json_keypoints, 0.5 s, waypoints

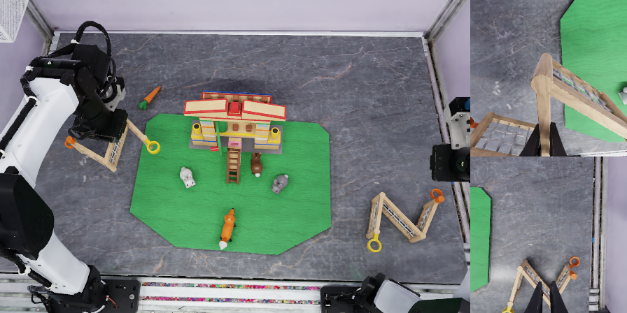R 268 -410 197, 41 0 -91, 1 -100 0, 9. L 340 275 123, 1 -1 -100, -15 -99 0, 8. Camera -1 -28 863, 38 3 -93, 3 -100 -2
{"right": {"points": [219.1, -410.1, 307.1, 267.8, -395.8, 197.4, 268.0, -424.6, 197.5]}, "left": {"points": [338.7, 275.9, 243.1, 338.0, 261.6, 123.2, 342.1, 289.0, 123.1]}}

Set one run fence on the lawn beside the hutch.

{"right": {"points": [219.0, -410.1, 306.9, 267.7, -395.7, 197.2, 267.9, -424.5, 197.3]}, "left": {"points": [378.5, 211.3, 244.6, 382.2, 201.3, 124.6, 377.5, 220.8, 124.5]}}
